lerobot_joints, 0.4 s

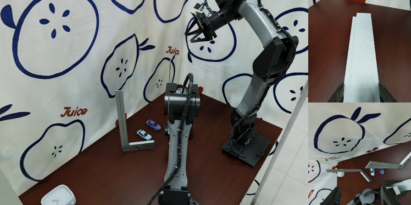R joints -25 80 107 -83 -47 8, 296 -232 394, 65 51 -56, -3 -73 -69, 55. L joints -54 118 43 44 13 7, 243 -174 19, 30 -81 -50, -94 -35 0, 45. Camera -190 532 743, 53 -60 -60, -75 -66 0
{"right_j1.pos": -25.1, "right_j2.pos": 79.9, "right_j3.pos": 106.6, "right_j4.pos": -83.4, "right_j5.pos": -47.4, "right_j6.pos": 8.1, "right_grip.pos": 59, "left_j1.pos": -54.3, "left_j2.pos": 118.0, "left_j3.pos": 43.2, "left_j4.pos": 44.0, "left_j5.pos": 13.4, "left_j6.pos": 7.4, "left_grip.pos": 48}

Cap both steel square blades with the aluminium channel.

{"right_j1.pos": -25.1, "right_j2.pos": 79.9, "right_j3.pos": 106.6, "right_j4.pos": -83.4, "right_j5.pos": -47.4, "right_j6.pos": 8.1, "right_grip.pos": 60, "left_j1.pos": -54.2, "left_j2.pos": 109.2, "left_j3.pos": 45.1, "left_j4.pos": 26.7, "left_j5.pos": 14.3, "left_j6.pos": 9.4, "left_grip.pos": 0}
